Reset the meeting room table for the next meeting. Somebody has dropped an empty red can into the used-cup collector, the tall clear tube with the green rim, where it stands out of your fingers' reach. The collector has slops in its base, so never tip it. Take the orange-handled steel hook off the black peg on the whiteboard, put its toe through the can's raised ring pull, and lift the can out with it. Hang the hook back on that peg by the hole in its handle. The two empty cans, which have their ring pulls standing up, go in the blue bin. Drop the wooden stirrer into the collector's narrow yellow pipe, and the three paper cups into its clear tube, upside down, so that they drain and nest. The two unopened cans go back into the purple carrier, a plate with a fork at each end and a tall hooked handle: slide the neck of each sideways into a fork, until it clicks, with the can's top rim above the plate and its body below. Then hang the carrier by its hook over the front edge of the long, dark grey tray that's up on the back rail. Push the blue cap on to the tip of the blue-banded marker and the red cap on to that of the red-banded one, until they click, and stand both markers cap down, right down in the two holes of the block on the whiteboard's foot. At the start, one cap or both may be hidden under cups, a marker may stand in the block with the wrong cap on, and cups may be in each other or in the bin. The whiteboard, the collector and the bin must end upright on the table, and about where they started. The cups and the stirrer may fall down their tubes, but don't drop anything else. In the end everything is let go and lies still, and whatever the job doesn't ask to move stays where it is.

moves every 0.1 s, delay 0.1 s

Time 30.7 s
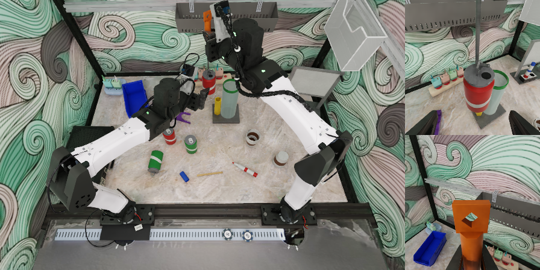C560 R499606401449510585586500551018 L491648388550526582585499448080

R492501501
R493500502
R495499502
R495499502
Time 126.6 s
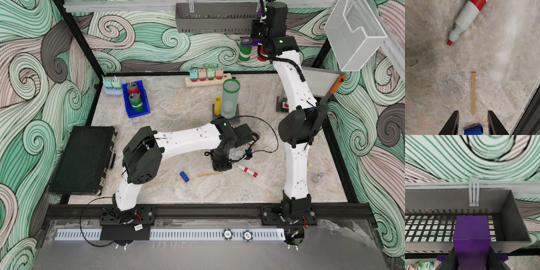C560 R552631450501527596600501499028 L511706333501600498512498401032

R502499502507501500490
R503497501509500501490
R503500501507500500490
R503501500505500500490
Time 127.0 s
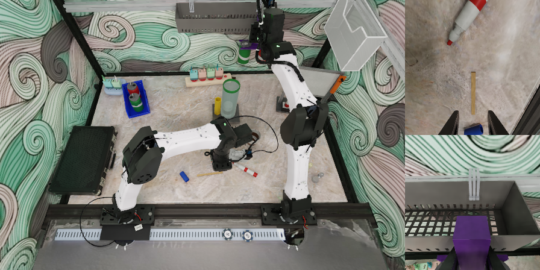C560 R552634450501524597600501498028 L511706333501600498512498401032

R503501500503500499490
R503504500
R503506499
R503508499
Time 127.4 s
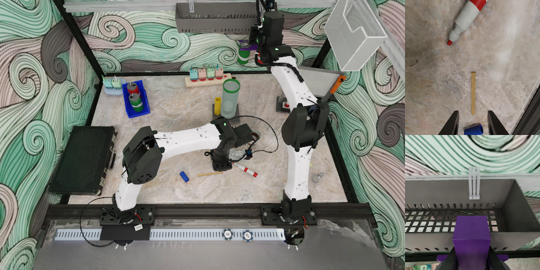C560 R552635451501522598600502498028 L511706333501600498512498401032

R503507499
R503505499
R503504499
R503504499
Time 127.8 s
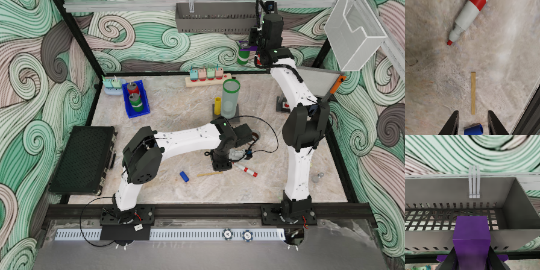C560 R552636451501521598600502498028 L511706333501600498512498401032

R503504499
R503504499
R503504499
R503504499
R503504499
R503504499
R503504499
R503504498498500499523 L504508502501500498500
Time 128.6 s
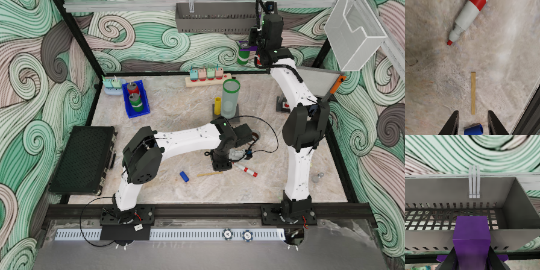C560 R552636451501520598600502498028 L511706333501600498512498401032

R503504499498500499523 L507517504502500496500
R503504498498500499519 L505528504502499497500
R503512498495500498500 L501538502
R502510489496501499500 L496542499499500502500
